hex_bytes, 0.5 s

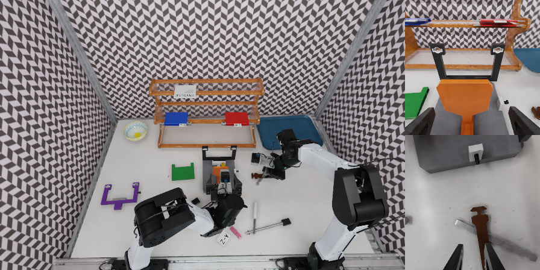R 250 813 449, -39 91 11, 21 -3 98, 26. L 64 772 413, 0 16 99, 100 -1 0, 89. Camera 875, -2 77 64, 100 2 0

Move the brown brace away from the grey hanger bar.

7828B87F383E71C72AB938007FE79E80080080009B
